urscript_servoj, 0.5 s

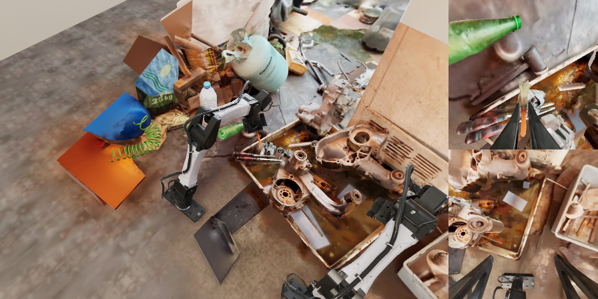R joints -12 78 99 -85 -7 -10, 277 -347 319, 47 3 -88, 1 -100 -3, 92. L joints -6 115 97 -54 0 -56, 458 261 124, 32 -3 -95, 72 -64 26, 11. Camera -312 -181 1150, 46 38 -80, 64 -77 0
servoj([-0.2110, 1.3598, 1.7337, -1.4802, -0.1191, -0.1814]) # right
rq_move(0) # right
servoj([-0.1094, 2.0086, 1.6980, -0.9404, 0.0026, -0.9738]) # left
rq_move(225) # left

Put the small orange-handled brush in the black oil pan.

servoj([-0.1954, 2.2658, 2.1419, -1.0703, -0.0305, -0.8096]) # left
rq_move(236) # left
